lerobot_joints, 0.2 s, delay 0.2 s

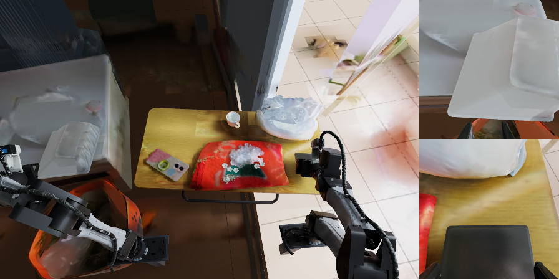R joints -13 54 16 -8 -4 -3, 261 -357 58, 70 -8 -71, -14 -99 -2, 84. L joints 66 104 80 -34 43 47, 283 662 161, 78 7 -62, 10 -100 1, 26. Camera -141 48 968, 51 -2 -86, -8 -100 -2
{"right_j1.pos": -12.9, "right_j2.pos": 54.2, "right_j3.pos": 16.2, "right_j4.pos": -7.6, "right_j5.pos": -4.2, "right_j6.pos": -2.6, "right_grip.pos": 90, "left_j1.pos": 66.1, "left_j2.pos": 104.4, "left_j3.pos": 79.9, "left_j4.pos": -33.7, "left_j5.pos": 43.3, "left_j6.pos": 47.2, "left_grip.pos": 28}

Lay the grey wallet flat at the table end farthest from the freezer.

{"right_j1.pos": -17.3, "right_j2.pos": 58.9, "right_j3.pos": 10.6, "right_j4.pos": 8.8, "right_j5.pos": -8.1, "right_j6.pos": -6.2, "right_grip.pos": 65, "left_j1.pos": 66.1, "left_j2.pos": 104.4, "left_j3.pos": 79.9, "left_j4.pos": -33.7, "left_j5.pos": 43.3, "left_j6.pos": 47.2, "left_grip.pos": 28}
